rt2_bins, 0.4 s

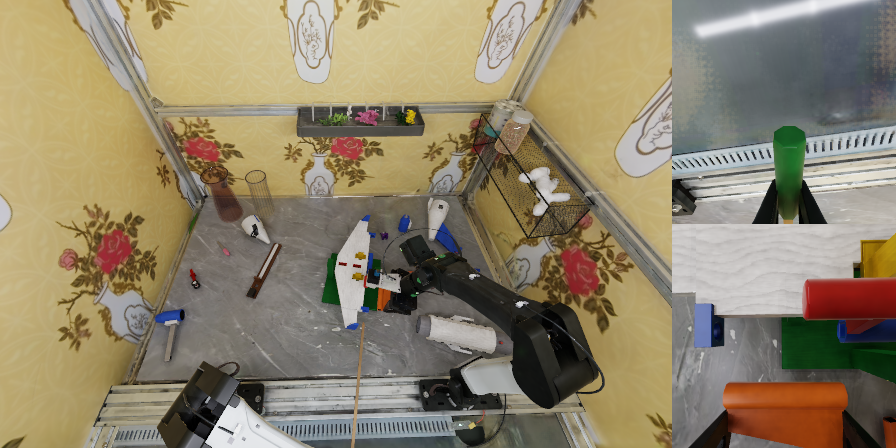R 232 -141 98, 8 44 -89, 98 -20 -1, 70. L -135 -10 103, 13 -2 -99, 18 98 1, 13. Camera -109 17 849, 64 -1 -77, -2 -100 0

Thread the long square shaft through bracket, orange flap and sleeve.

0 127 132 128 127 129 130 74 128 128 128 128 128 128 255
